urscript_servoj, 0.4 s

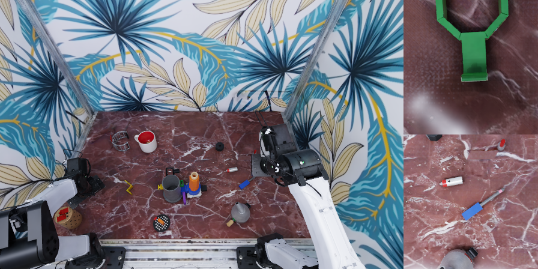R joints 14 62 81 -79 7 12, 232 -270 289, 50 0 -87, 0 -100 0, 0. L joints 16 77 33 -27 -13 -27, 238 411 35, 24 31 -92, 71 -70 -5, 90. Camera -109 -65 883, 62 -1 -78, 0 -100 1
servoj([0.2475, 1.0833, 1.4164, -1.3750, 0.1259, 0.2128]) # right
rq_move(255) # right
servoj([0.2811, 1.3356, 0.5817, -0.4735, -0.2301, -0.4737]) # left
rq_move(11) # left

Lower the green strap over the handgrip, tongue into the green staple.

servoj([0.3061, 1.3277, 0.5948, -0.3636, -0.2492, -0.4596]) # left
rq_move(12) # left
